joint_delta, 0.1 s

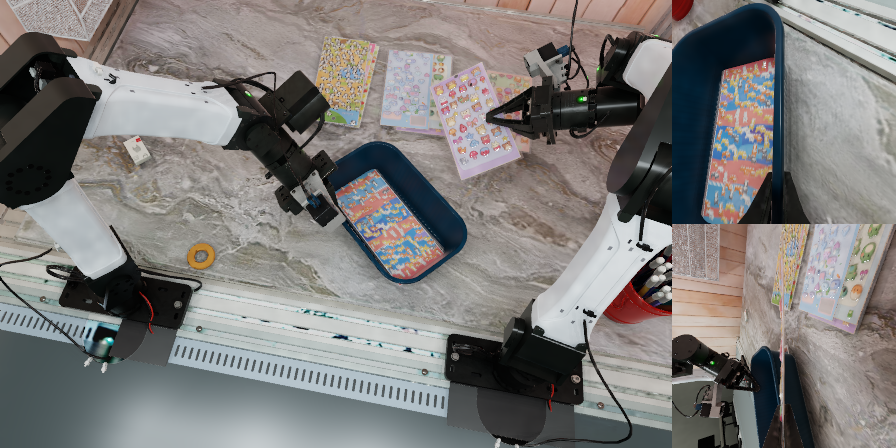R joints -11 115 84 -71 -63 -27, 363 -225 126, 8 89 -45, 18 -45 -87, 1. L joints -42 96 53 -26 40 92, 177 -4 61, -24 -66 -71, -67 64 -37, 8. Camera -145 -60 725, 42 8 -91, 18 -98 0

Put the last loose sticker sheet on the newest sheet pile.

R467556528571466560499 L498496491518479481492
